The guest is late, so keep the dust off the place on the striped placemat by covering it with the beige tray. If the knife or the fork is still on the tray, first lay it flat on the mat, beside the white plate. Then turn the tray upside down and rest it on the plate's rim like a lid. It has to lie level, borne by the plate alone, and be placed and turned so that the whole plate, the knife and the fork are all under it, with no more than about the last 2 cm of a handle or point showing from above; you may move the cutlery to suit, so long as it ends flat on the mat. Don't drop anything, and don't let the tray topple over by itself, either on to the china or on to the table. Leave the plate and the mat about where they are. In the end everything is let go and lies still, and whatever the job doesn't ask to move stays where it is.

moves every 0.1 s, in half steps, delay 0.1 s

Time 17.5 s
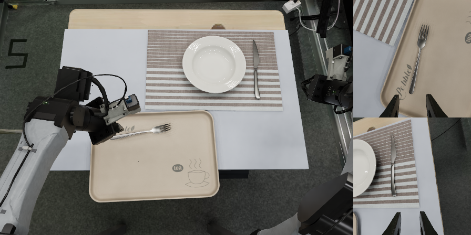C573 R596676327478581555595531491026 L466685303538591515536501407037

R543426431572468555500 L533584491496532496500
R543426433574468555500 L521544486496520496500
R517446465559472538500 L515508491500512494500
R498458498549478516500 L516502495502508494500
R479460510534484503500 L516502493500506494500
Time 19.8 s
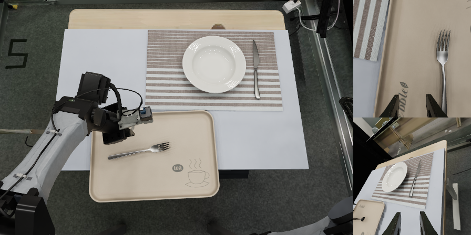C573 R610664313448539576578558524026 L472698303542591507519499402037

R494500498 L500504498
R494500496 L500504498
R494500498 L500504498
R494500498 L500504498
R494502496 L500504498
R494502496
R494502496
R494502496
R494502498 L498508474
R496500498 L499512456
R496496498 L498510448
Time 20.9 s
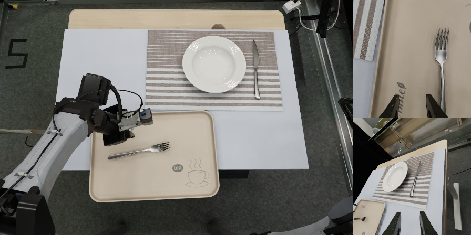C573 R610665313447538576577559523026 L471701300542591505518497402037

R496496498 L500488474510498497500
R496496500 L501482484512496497500
R496496498 L501486482508496497500
R496496498 L500488478506496498500
R498496498 L501488484506496498500
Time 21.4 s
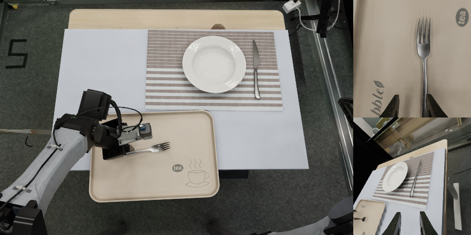C573 R610665313447538576577559523026 L471703292542591504518496402037

R498496500 L501486488508496499500
R498496500 L501486490508496499500
R498496500 L501488490506496500500
R498496498 L499488490506496500500
R498496498 L500488494506496500500
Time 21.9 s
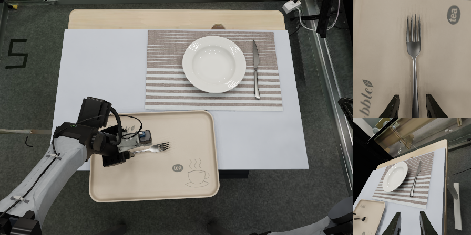C573 R610665313447538576577559523026 L471704288542591504518496402037

R498496498 L500486500508496499500
R498496500 L500484506508496499500
R498496500 L498484506508496499500
R498496498 L499484508508496499500
R498496498 L498484506508496499500
R498496500 L499486508506496500500
R498496500 L499486508506496500500
R498496498 L499486508508496499500
R498496498 L499486508506496500500
R498496500 L498486506506496500500
R498496500 L498486506506496500500
R498496498 L498486506506496500500
R498496498 L498486506506496500500
R498496500 L498486506506496500500
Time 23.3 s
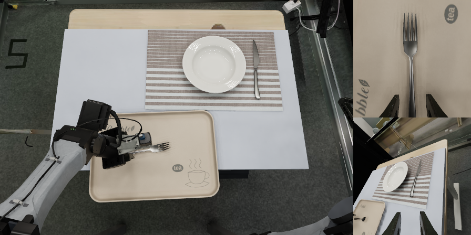C573 R610665313447538576577559524026 L471704287542591504518496402037

R498496500 L498488506506498500500
R498496498 L498492504
R498496498 L498498502
R498496500
R498496500
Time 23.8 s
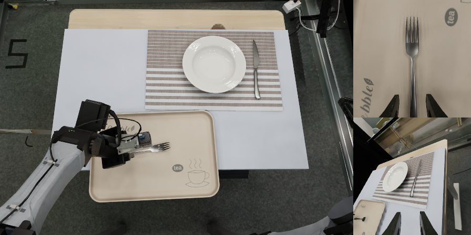C573 R610665313447538576577559524026 L471703287542590507519499402037

R498496498
R498496498
R498496500
R498496500
R498496498
R498496498
R498496500
R498496500 L498504500
R498496498 L498508500
R498496498 L498510498
R498496498 L498512496
R498496500 L498514496
R498496500 L498514496
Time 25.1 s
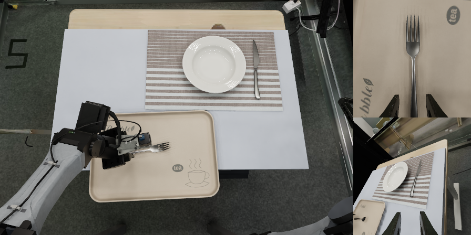C573 R610665313447538576577559524026 L471704287542590508519500402037

R498496498 L498516498
R498496498 L498520498
R498496500 L498522498
R498496500 L498526496
R498496500 L498528496
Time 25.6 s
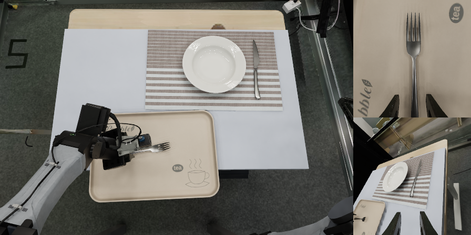C573 R610665313447538576577559524026 L471705288543590510519502402037

R498496500 L498532494492500501500
R498496498 L497534492492500501500
R498496500 L497534492492500501500
R498496500 L499532492492500501500
R498496500 L500532494494500500500
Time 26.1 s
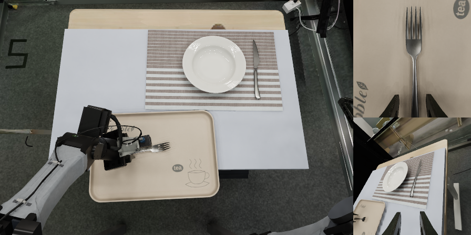C573 R610665313447538576577559524026 L471709288543590510519502402037

R498496498 L500532494494500500500
R498496498 L497534492492500501500
R498496500 L497534492492500503500
R498496500 L497534492492500503500
R498496500 L500500500500500500500
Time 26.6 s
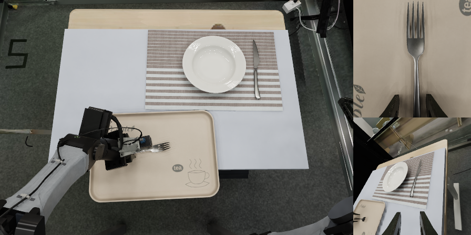C573 R610665313447538576577559524026 L472711288543589511519503402037

R498496498 L500500500
R498496498
R498496500
R498496500 L498502500500500500464
R498496500 L498502500500500500464
R498496498 L500502498500500500488
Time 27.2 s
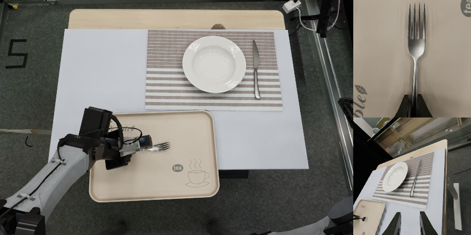C573 R610665313447538576577559524026 L472711289544589512519504402010

R498496500 L500502498500500500494
R498496500 L498502498500500500494
L500502500500500500494
R498496500 L500478502
R498496498 L500454504
L505418518
L513388541508498497494
R498496500 L521374567512492497494
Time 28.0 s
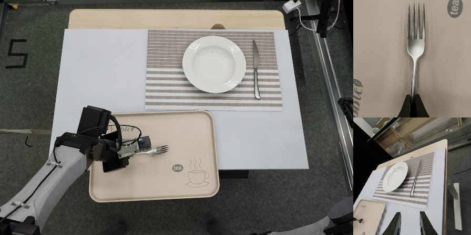C573 R610665313447538576577559524026 L471705286542590508519499402008

R498496500 L528378574510486497494
R498496500 L532402584508474497494
R500496500 L535424592504462498494
R500494500 L535460596496446498494
R500494500 L535480598490434499494
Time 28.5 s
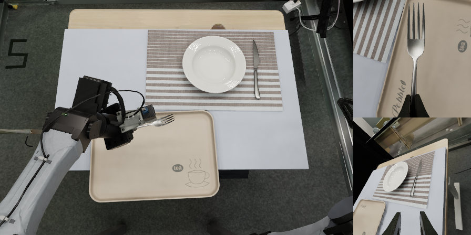C573 R610665313447538576577560524026 L476684301542589520532506406008

R500494500 L536492602490424499494
R500494500 L534492610494418498494
R500494500 L532494612496414498494
R500494500 L531496614496410498494
R500494500 L531500616498410498494
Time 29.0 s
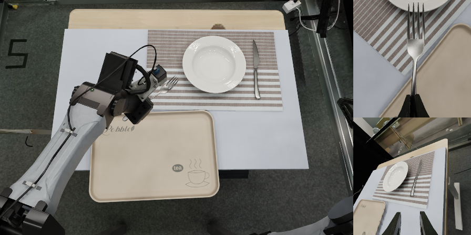C573 R610665313447538576577559524026 L484682320530590532570502429008

L529502614498410498494
L526512606496414498494
L524520605498418500494
L521542597500430500494
L521562589502440502494
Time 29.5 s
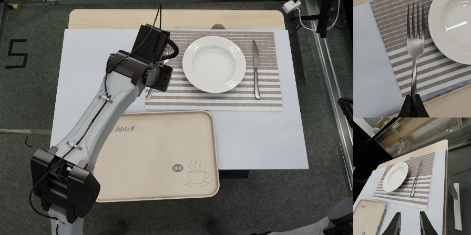C573 R609664313447538576577559524026 L492684341513591539596499471008

L513594569502456502494
L512616557502468502494
L507584536500480504494
L503548520500488504494
L505510516504494502494
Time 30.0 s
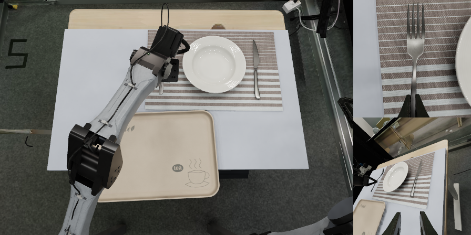C573 R610664313447538576577559524026 L494702351503592539600500494008

L505492514506498502494
L505492514506498502494
L505494514506500502494
L507494514506500502494
L505494514506500502494
L505494514506500502494
L507494514506500502494
L505494514506500502494
L505494514506500502494
L505494514506500502494
L505494512506500502494
L505494512506500502494
L505496510
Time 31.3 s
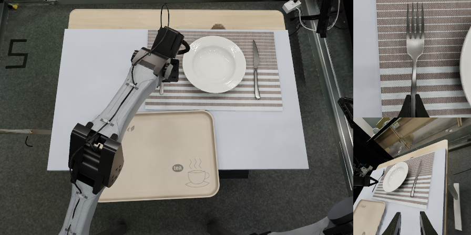C573 R610664313447538576577559524026 L494703352502592540600499496008

L505496508
L505496508
L505496508
L505496508
L505496508
L505496508
L505496508
L505496508
L502500506
L500506504
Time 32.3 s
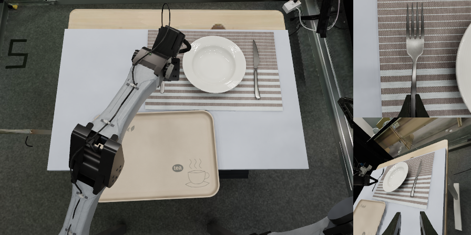C573 R610664313447538576577559524026 L495701352502591542600500496008

L500508502
L500508502
L500510500
L498512498
L498514498
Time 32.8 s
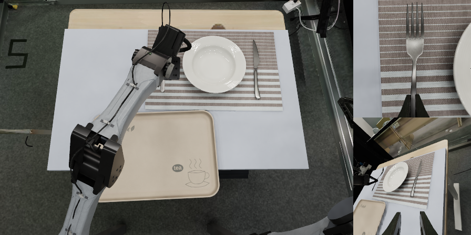C573 R610664313447538576577559524026 L495700353502590543600500496008

L500518498
L502522500
L504528500
L506532498
L506536498
L504536498
L504538496494498502494
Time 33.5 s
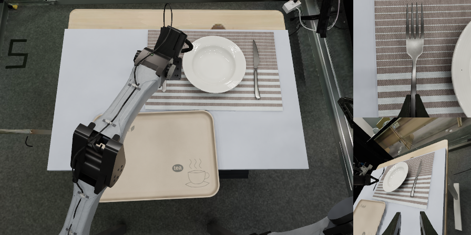C573 R610664313447538576577559524026 L496702354503590544600499495008

L502540496494498502494
L504540496494498502494
L504536498
L502534498
L500534498
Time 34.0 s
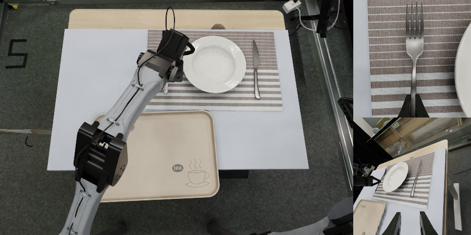C573 R610664313447538576577559524026 L497705353502590543600500496008

L498536496
L495542492494500504494
L493550488492500505494
L491556485490500505494
L491562481488500505494
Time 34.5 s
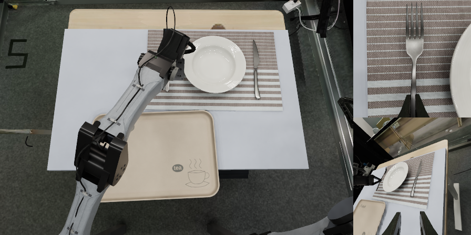C573 R610664313447538576577559524026 L498705356503589546600498496008

L491562481488500507494
L491562483488500505494
L491562481488500505494
L491564481488500505494
L491564481488500505494
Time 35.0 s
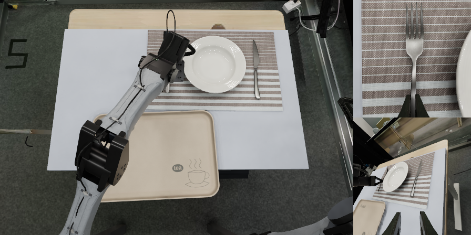C573 R610664313447538576577559524026 L498709356503589546600498496008

L491564481488500505494
L488564479488500505494
L488562479488500505494
L488562479488500507494
L500500500500500500494
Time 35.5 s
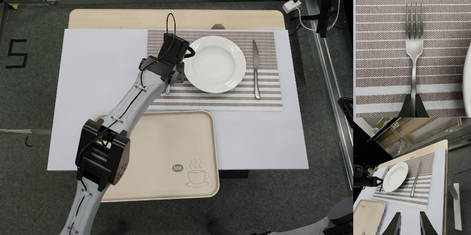C573 R610664313447538576577559524026 L499711356504588547600498496008

L500500500
hold
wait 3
L500504498
L498506498
L498506496
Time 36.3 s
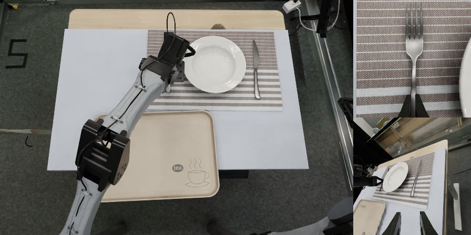C573 R610664313447538576577559524026 L499710357504588548600498496008

L498508496
L498508496
L498508496498500500520
L498508496498500500520
L498510496498500500513
L498510496
